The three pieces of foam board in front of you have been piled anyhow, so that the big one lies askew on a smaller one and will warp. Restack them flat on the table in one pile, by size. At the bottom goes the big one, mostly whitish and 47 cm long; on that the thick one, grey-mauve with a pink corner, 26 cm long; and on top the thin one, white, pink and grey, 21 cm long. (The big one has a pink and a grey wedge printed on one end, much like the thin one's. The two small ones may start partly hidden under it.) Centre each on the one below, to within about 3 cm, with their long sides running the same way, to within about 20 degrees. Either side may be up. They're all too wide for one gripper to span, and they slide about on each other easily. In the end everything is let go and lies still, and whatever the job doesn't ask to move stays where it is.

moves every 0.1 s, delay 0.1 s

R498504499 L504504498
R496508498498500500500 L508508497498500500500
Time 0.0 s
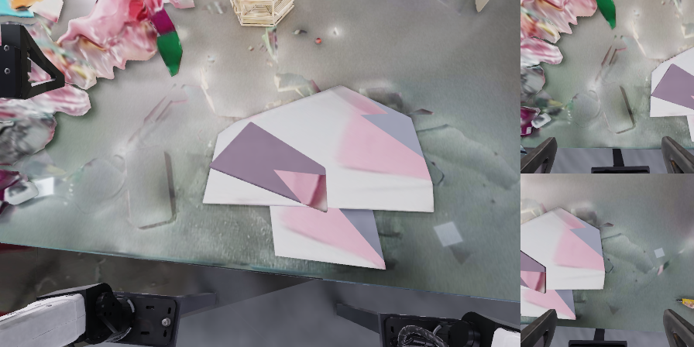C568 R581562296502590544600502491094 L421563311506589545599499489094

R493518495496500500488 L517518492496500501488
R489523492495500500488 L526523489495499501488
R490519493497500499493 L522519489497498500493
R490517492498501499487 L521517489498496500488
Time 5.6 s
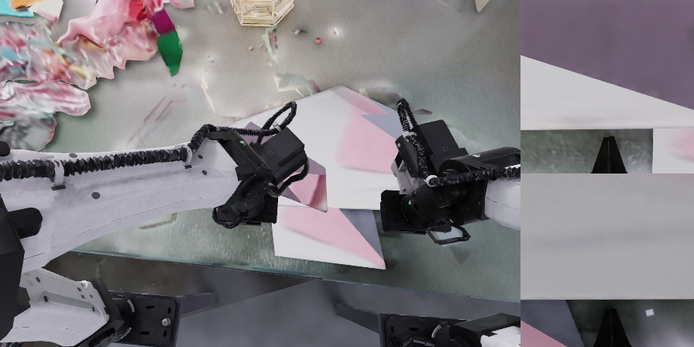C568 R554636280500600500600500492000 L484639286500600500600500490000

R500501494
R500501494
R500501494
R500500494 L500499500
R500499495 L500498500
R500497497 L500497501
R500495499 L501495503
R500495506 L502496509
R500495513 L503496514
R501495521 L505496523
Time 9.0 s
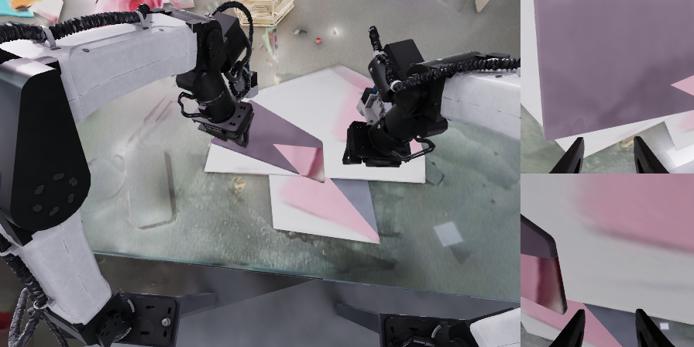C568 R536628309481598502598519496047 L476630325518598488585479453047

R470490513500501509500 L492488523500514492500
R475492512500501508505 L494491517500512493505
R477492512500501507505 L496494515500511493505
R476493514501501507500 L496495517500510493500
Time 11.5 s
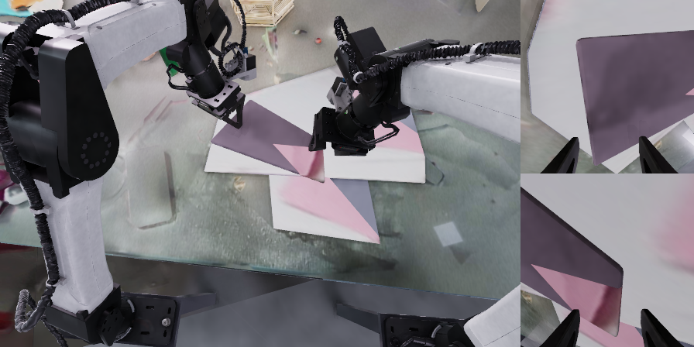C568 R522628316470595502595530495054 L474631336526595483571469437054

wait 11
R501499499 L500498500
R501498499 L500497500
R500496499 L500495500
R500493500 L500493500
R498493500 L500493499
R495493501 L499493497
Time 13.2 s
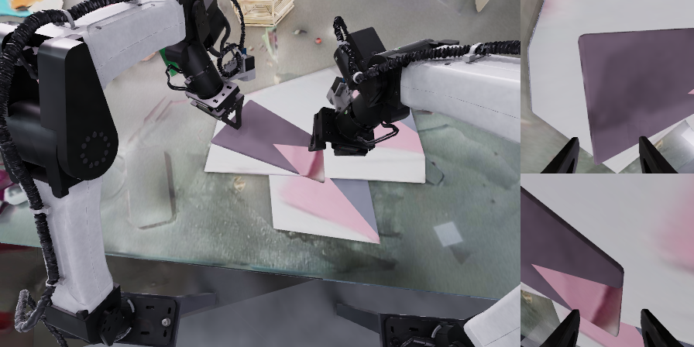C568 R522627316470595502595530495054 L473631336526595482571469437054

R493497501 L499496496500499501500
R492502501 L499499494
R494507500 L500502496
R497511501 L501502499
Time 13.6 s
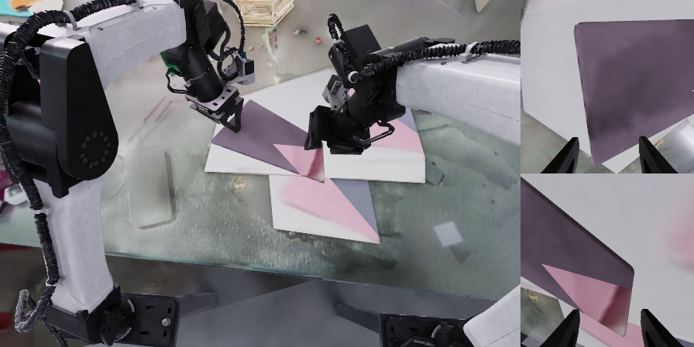C568 R520627316469595503595531496054 L473633334525595480572468438054

R499511502 L502499503504499499500
R500511502 L502499504504498499500
R501512502 L503499505504498499500
R501513500 L503499505503499499500
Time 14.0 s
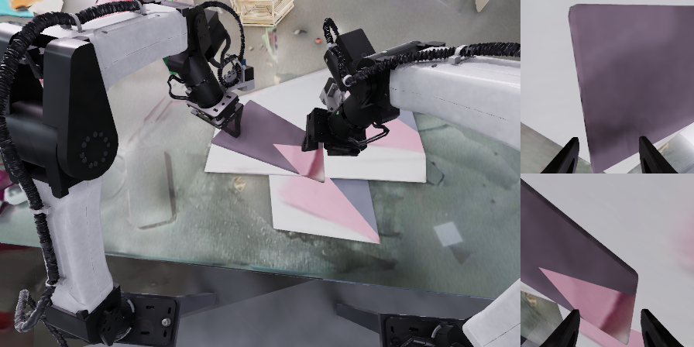C568 R519628316469595503595531495054 L472636333525595480572468438054

R502515499 L503501505503499500500
R502515497 L503502505503499500500
R503513496 L503502505503499500500
R503511495 L502502505503499500500
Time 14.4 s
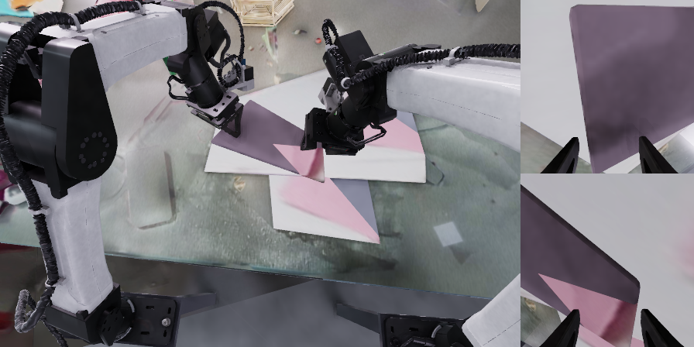C568 R518630317469595504595531496054 L472636333525595480572468439054

R503510495 L502502505503499500500
R503510495 L502502504
R503510495 L502502504
R503508495 L502502504
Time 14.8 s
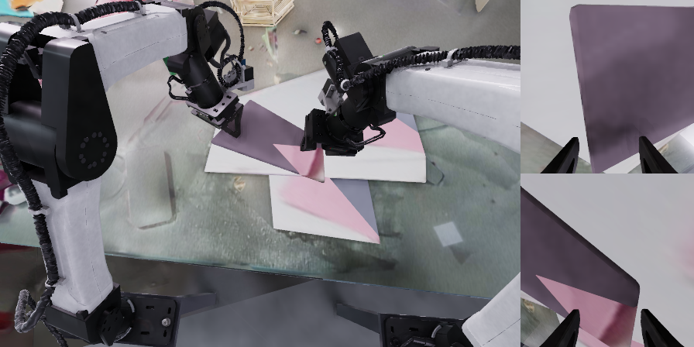C568 R518631317469595503595531495054 L472636333525595480572468439054

R502505497 L502502504
R502502500 L502502504
L501502504
L501502504
L501502504
L502502504
R500501500 L503501503
R498500501 L505501503
R495499502 L508500502
R492499503 L511500501
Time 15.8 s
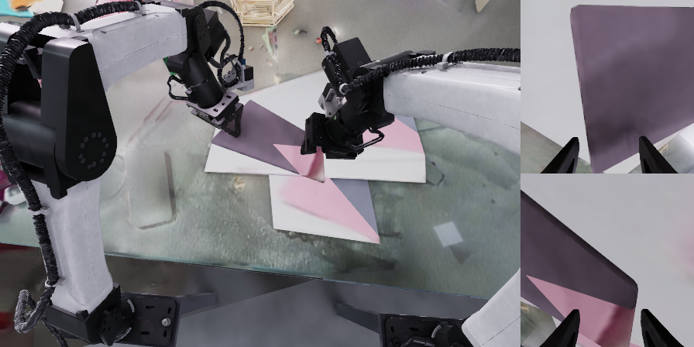C568 R519632316470595502595530495054 L472636333525595480572468439054

R489498505500501500500 L514499500
R487497506 L517498499
R486496506 L518498499
R487496506 L517497499
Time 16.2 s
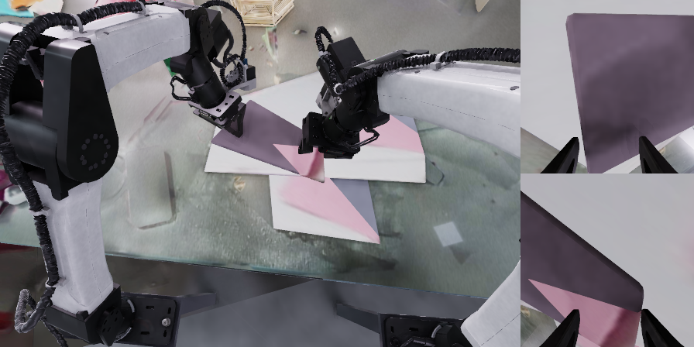C568 R517632317471596503596529494054 L474636333525595481573469439054

R490496505 L513497499
R490496505 L513497499
R490496505501499503500 L512497499
R490496505501499503500 L512497499
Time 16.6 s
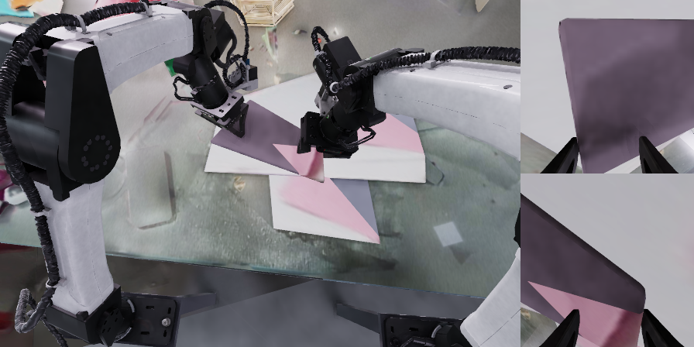C568 R517633317473596502596528493054 L475636333524595482574470440054

R490495505501499503500 L512496499
R490494505501499503500 L513495499
R490490505501499503500 L512491499
R490486505501499503500 L512488499
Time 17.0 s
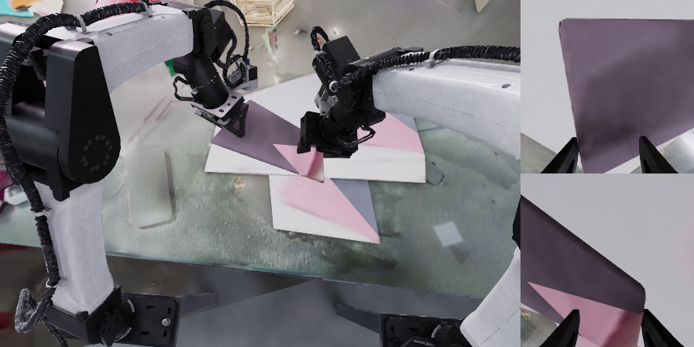C568 R517633317473596501596527493054 L475636333524595482574470440054

R490480505502499503500 L512481499
R490473505502499504500 L512475499
R490471505503499504500 L512472499
R491470506504499504500 L512470499502501498500
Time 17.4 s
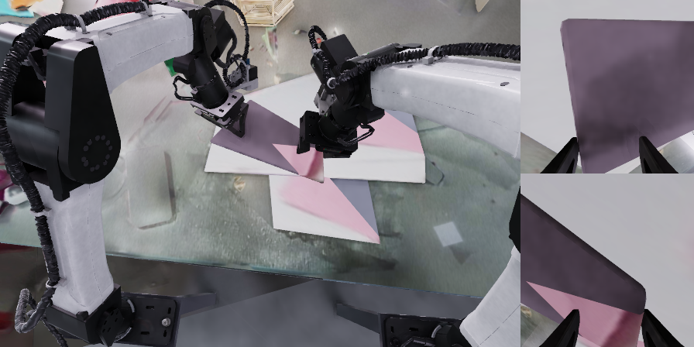C568 R517631317474597499596526492054 L475635334524595482574470440054

R491473506504499505500 L512473498502501498500
R491475507504499505500 L512476498502501498500
R491475508505499505500 L512477498502501498500
R490476508505499505500 L512477499502501498500
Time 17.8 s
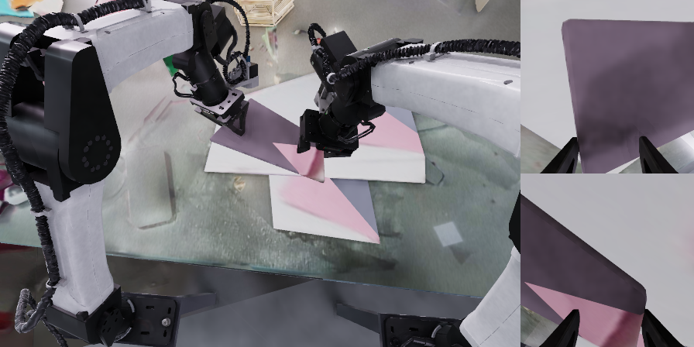C568 R517630316474597498596525492054 L475634333524595481574470440054

R490476508505499505500 L511478500503501497500
R490476508505499505500 L511479500503501497500
R490478508506499505500 L511481499502501497500
R491481508506499505500 L510484499502501497500
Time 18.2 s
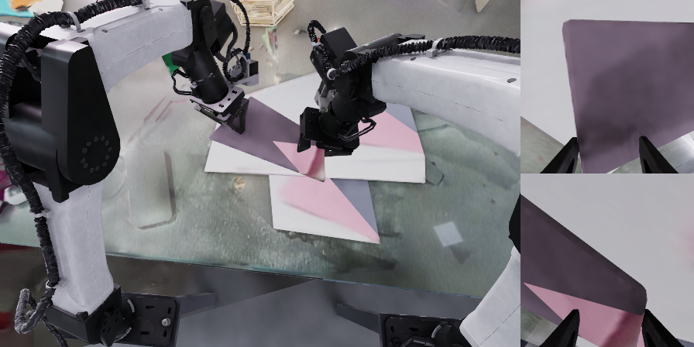C568 R517629316475597498596525492055 L475631334523596482574471439054

R491484507505499505500 L510490498501500497500
R491488508505499505500 L509496496
R491491508504499505500 L508500496498501497500
R491492508504499505500 L508501496498501497500
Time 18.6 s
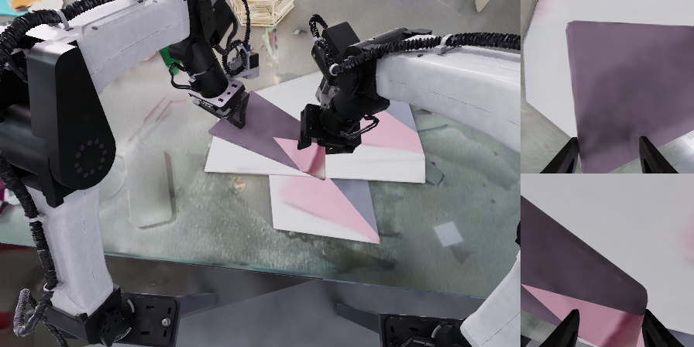C568 R517627316474597499596525492055 L476628334523596485574472439054

R491492508504499505500 L508501496498501497500
R491492508504499505500 L508502497499501497500
R491492507504499505500 L508502496498501497500
R494492510504498505500 L511502497498500497500
R497492512504497505500 L513502498499499497500
R505493517504494505500 L520502499499496497500
R512494522505491505500 L526503501499494497500
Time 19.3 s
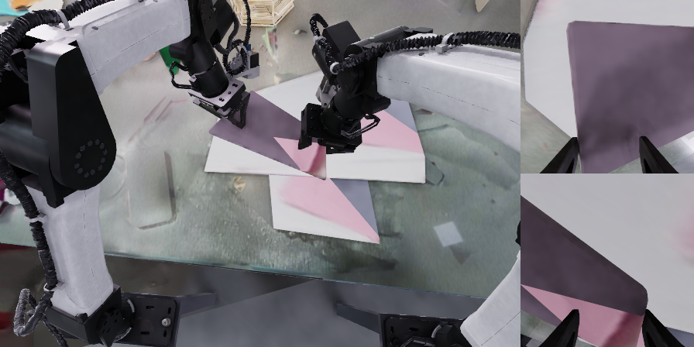C568 R517626316475597498596525492055 L476627334523596485575473440054

R521497528504487505500 L534504504499491496500
R526503529503484505500 L540506507499488496500
R528509527500481505500 L543511508498486496500
R528517522497479505500 L544516509498486496500
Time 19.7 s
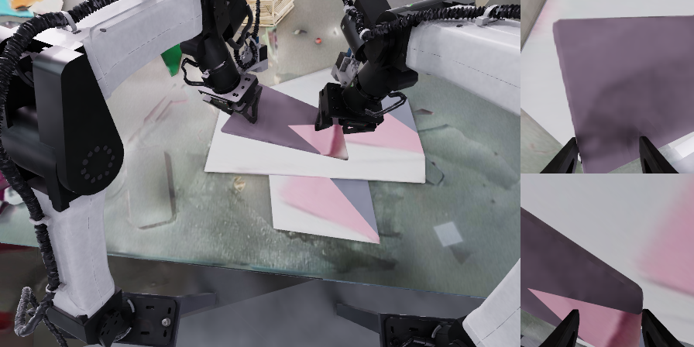C568 R527621326474597504597526501055 L483624335524596489580474447054

R517520509494482505500 L535522507497489496500
R513520502493483505500 L531525508496490497500
R511520496491484505500 L529524511498490496500
R508520494490486505500 L526523514499491496500
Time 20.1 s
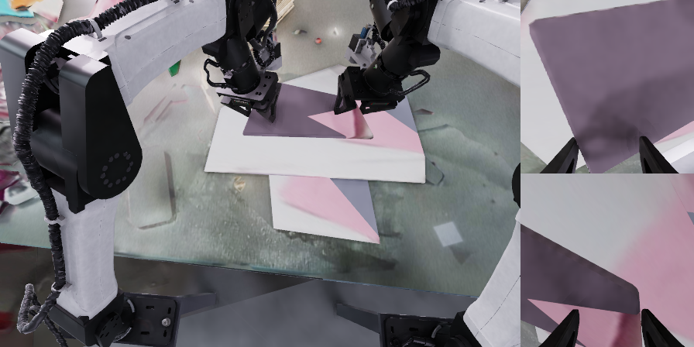C568 R537621335475597505596524515055 L491624335524596489586473456054

R508524491489488505500 L524524513500493496500
R507527486487490505500 L522525516501494496500
R505528484487491505500 L519526517501495495500
R504529482486493505500 L516527518502496495500
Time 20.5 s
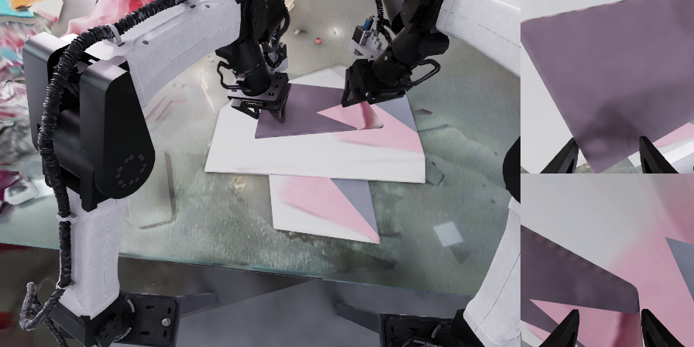C568 R541622340474597505594524524055 L496625334525596489589473463054

R503529481486494504500 L514527519503496495500
R503529480486495504500 L513527520504497496500
R501527479486496504500 L511527519504498496500
R501528477486497504500 L509530517503499497500
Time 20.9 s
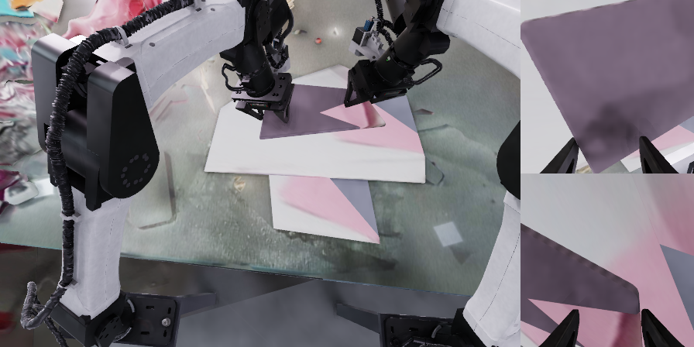C568 R543624341474596504593524528055 L498626334526596489589472466054

R500529477486498504500 L507532517503499497500
R499530477486498504500 L506533516503499497500
R499531477486498504500 L506533515502499497500
R498530477486498504500 L505532514
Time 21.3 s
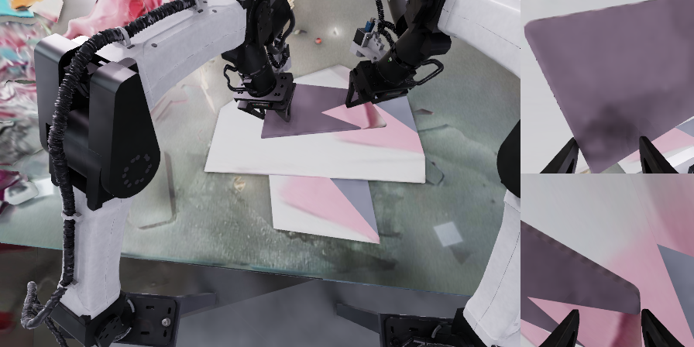C568 R543624341474596504593524529055 L498627335527596491589471466054

R498530476486498504500 L505531513
R498529476486498504500 L504530513
R498529476486499504500 L504530513
R497529476486499504500 L504527512
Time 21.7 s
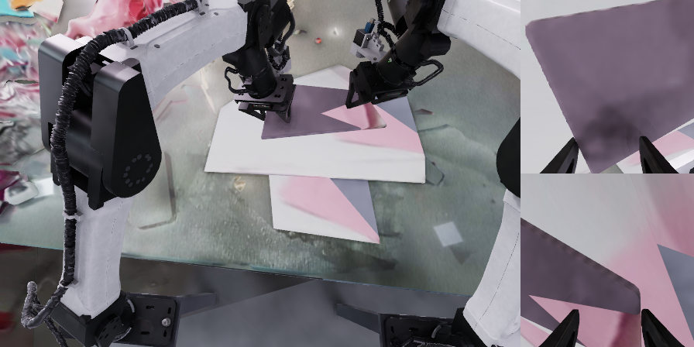C568 R543625341474596503593524529055 L499629335527596490590471466054

R497526478487499504500 L504517512503500498500
R497517482490499503500 L504504513505500497500
R497505488494499502500 L504496513506500497500
R497498493 L504496511505500497500
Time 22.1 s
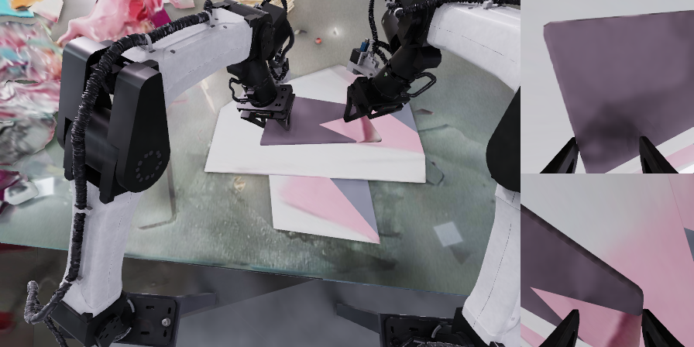C568 R544632337472596494592529527055 L499636336527596488590471467054

R497497496 L503496508504501498500
R497497498 L503497504
R497497500 L503497501
R497497500 L502497502
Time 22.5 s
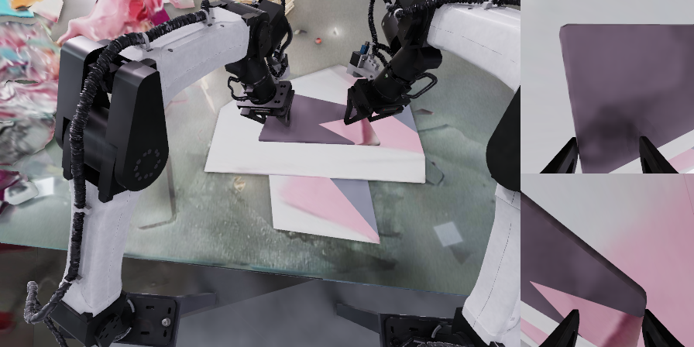C568 R544632336471595491592530526055 L499635338529595491590470467054

R497497501 L502497501
R498497500501500501506 L501497501502501500506
R500496500501500501506 L500496501502501500506
R505496499501500500515 L495495500501501500516
R509495499501500499512 L490495499502501501513
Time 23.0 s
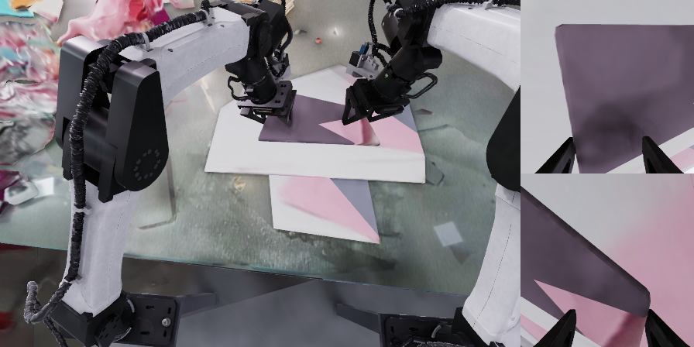C568 R543632335469595491591532526063 L500635338530595491589468467063

R515495498502500498520 L485495499502501502520
R521496498502500496514 L478496499502500504514
R526496498502500494513 L474496499502500506513
R530497499502501492507 L471496498501499508507
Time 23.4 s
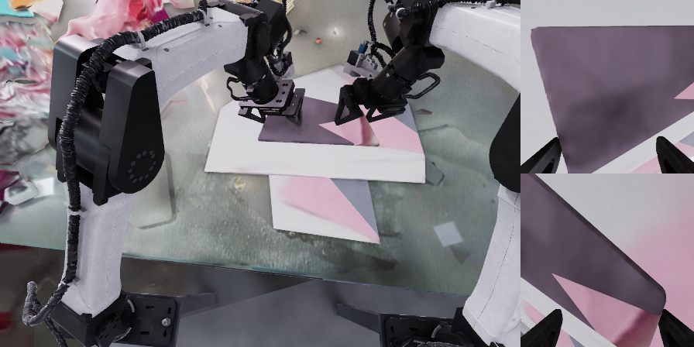C568 R541630334463593490588538528086 L502634337536593491586463465086

R532492500502502491500 L469492498501499509500
R534488500502502489500 L467487499500498510500
R534478499501503488500 L466477498500497510500
R532468499502503487500 L467467496499496510500
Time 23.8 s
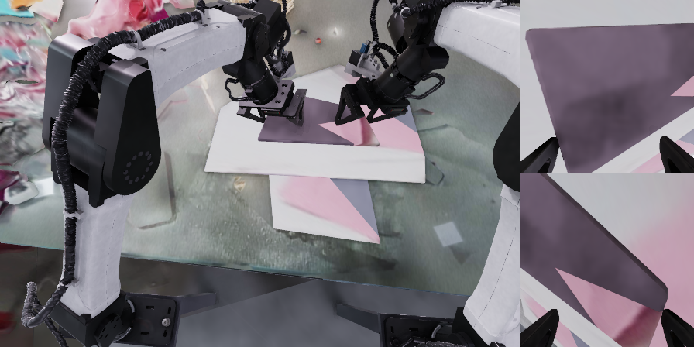C568 R541630333461591489587541528091 L502633337537592491585462463091

R524466490504506485485 L471464488499494510485
R518467482506509482485 L476462480500493509485
R513475471506512479470 L480469473500490509470
R508486471507513477478 L480482467498488510478
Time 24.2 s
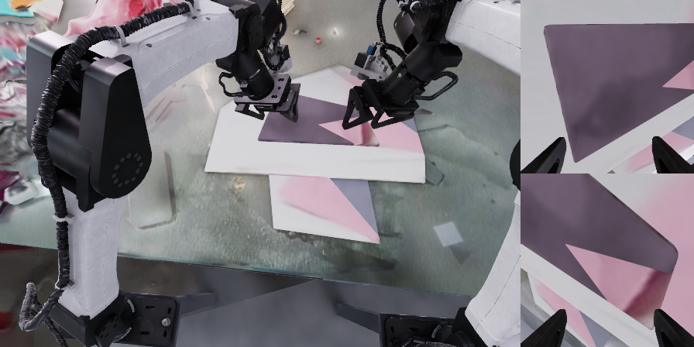C568 R541624326462591486589540523072 L500627335537592492586462465072

R506496477508514477488 L485493467498488510489
R508501481509516476478 L487499470498488510478
R510501484511517476478 L486498473500487510478
R510498486512517476488 L486494477501486510488
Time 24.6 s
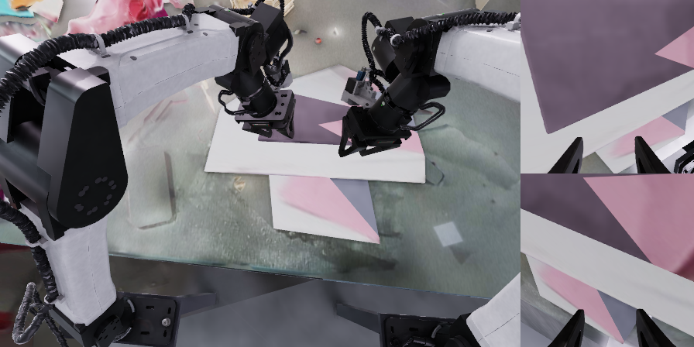C568 R535624310471594483594531516040 L501627324537592490588462471041

R509497487513517477478 L487493477502486509478
R508497487514518477479 L488493478502485509478
R508498487514518478489 L486495478502485509488
R507500487514518479491 L486498479502486509492
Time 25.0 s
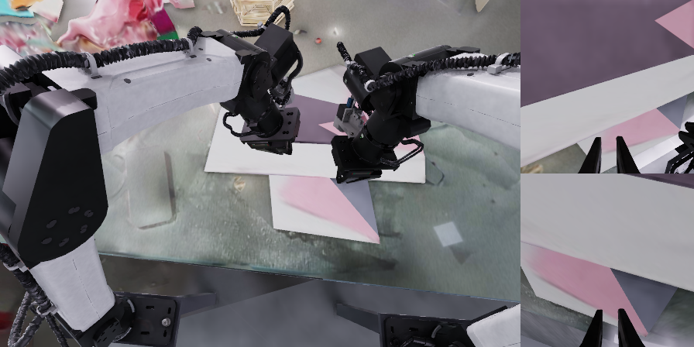C568 R529626297482597484598520508014 L503628315537592490590462479014

R506501489515517480491 L486500479503487509492
R508501493515516482500 L486501482503488509500
R508503497515513485496 L486503485503489509496
R509503503516511487500 L485504491504490509500
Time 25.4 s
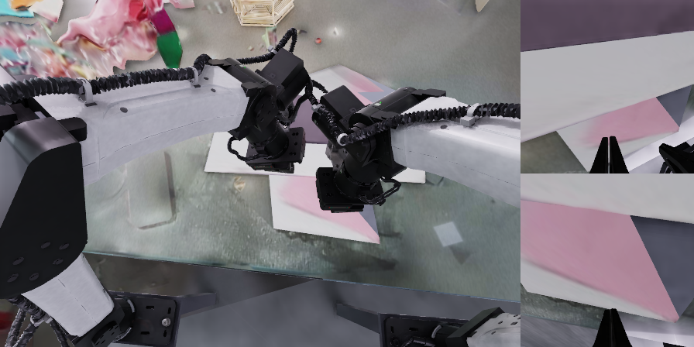C568 R524629284490598483600510500000 L505630306537593491591462484001

R509504507516510489500 L483505494504491509500
R510501513517508490500 L482503497505492509500
R511502518517507491500 L481503501505493509500
R512502522517506492500 L481503504505494508500
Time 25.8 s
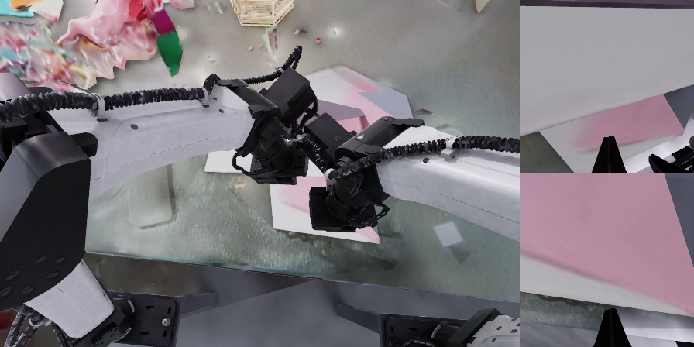C568 R522632277493598482600506496000 L507634301536593491592463487000

R513503523517506492500 L481503505505494508500
R513502524517505492500 L480504505504494509500
R513502525517505492500 L479505505504494510500
R513502527516504492500 L479507505503495510500
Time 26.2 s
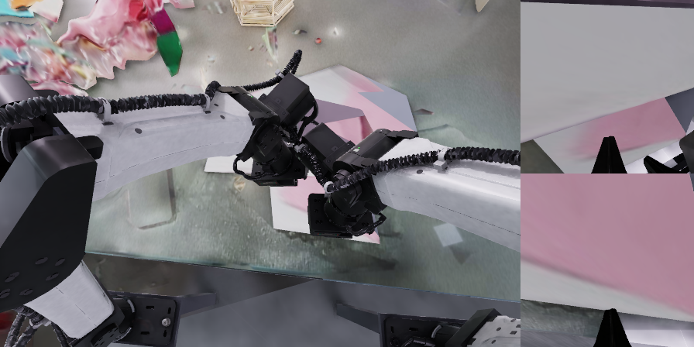C568 R521635275493598483600507495000 L507635302538592493591461487000

R514502527516504491500 L478509505503495510500
R514502527515504491500 L477510504502495511500
R515502526515504491500 L476511503502495511500
R515502526515504491500 L476510503501494512500
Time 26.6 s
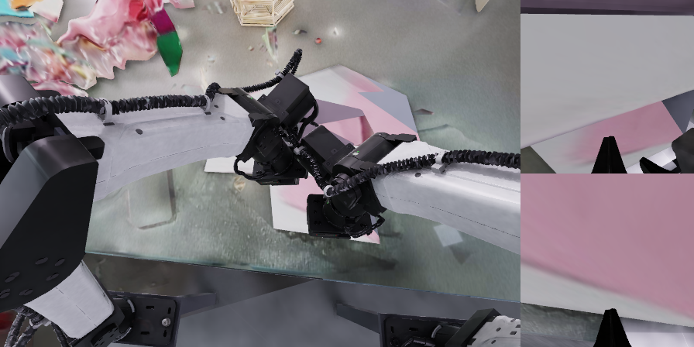C568 R521636275492598485600507495000 L508636303539592495591460487000

R516502525515504490500 L475510502501494512500
R516502525514504490500 L475509502501495512500
R516502525514504490500 L475509502501495512500
R516502525514504490500 L475509502501495512500
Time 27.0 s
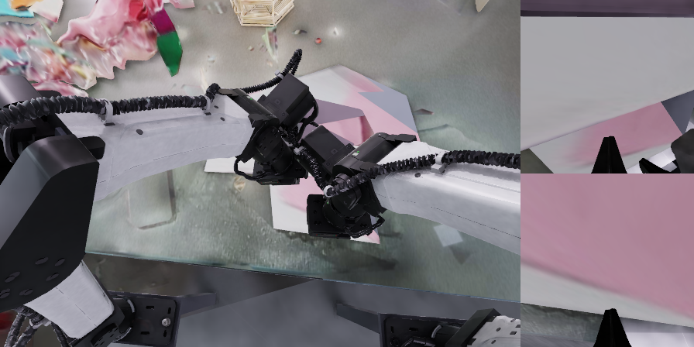C568 R521636275492598485600507495000 L508636303540592495591460486000

R516502525514504490500 L477508502500495512500
R516502525514504490500 L480506501500496510500
R516502525514504490500 L485504500500497508500
R516502525514504490500 L490502500500498505500
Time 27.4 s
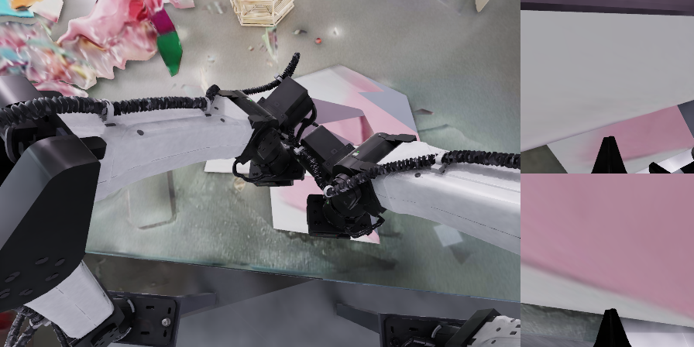C568 R521636275492598485600507495000 L505638303534594497593466488000

R516502525514504490500 L494501501
R516502525514504490500 L498500501
R516502525514504490500
R516502525514504490500
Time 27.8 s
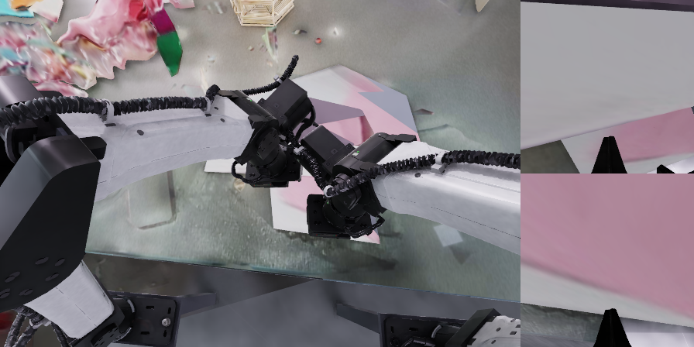C568 R521636275492598485600507495000 L503638303530595497595470490000

R516502525514504491500 L501499501
R516502525514504491500 L501499501
R516502525514504490500 L501499501
R516502525514504490500 L502499501
R516502525514504490500
R516502525514504490500
R516502525514504490500
R516502525514504490500
R516502525514504490500
R508502512514504490500
R502502502514504490500
R502503501514504491500
R506503501512505492500
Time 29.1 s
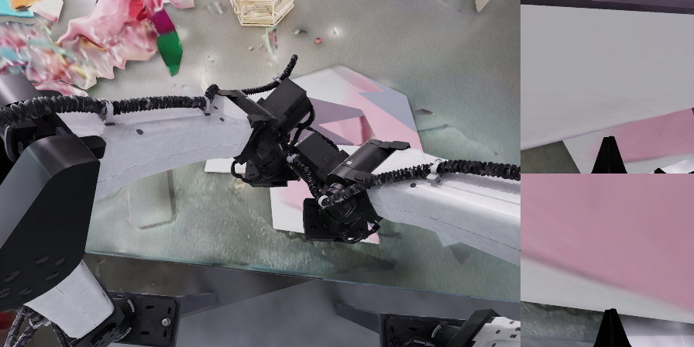C568 R519636273494599488600505496000 L502638303530595497595470490000

R512503505511506493500
R513501505511506493500
R513501501511505493500
R513501498510505492500
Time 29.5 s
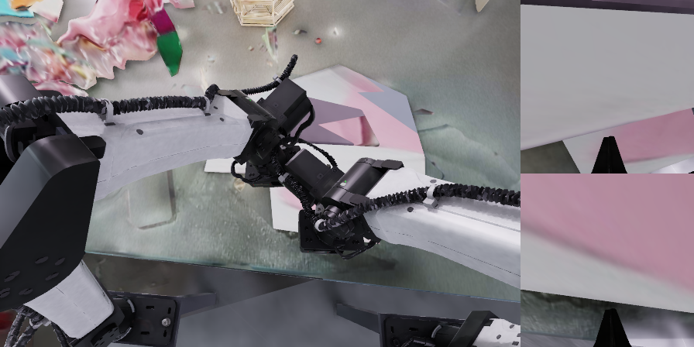C568 R517636269494599489600506496000 L502638303530595497595470490000

R514501499510505492500
R514501503509505493500
R515501505509506493500
R515501505509505493500
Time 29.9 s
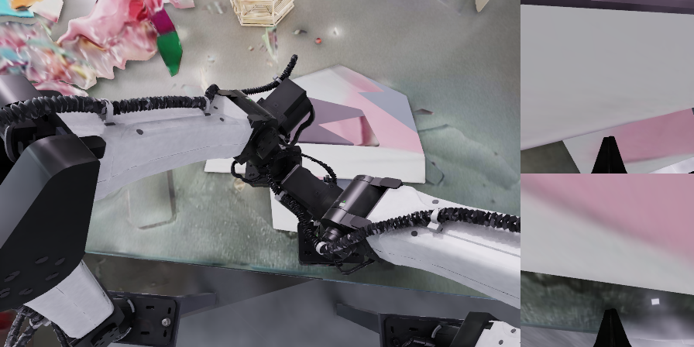C568 R516636265494599490600505496000 L502638303530595497595470490000

R514501504509505493500
R514501506509505493500
R514501506509505493500
R514501506509505493500
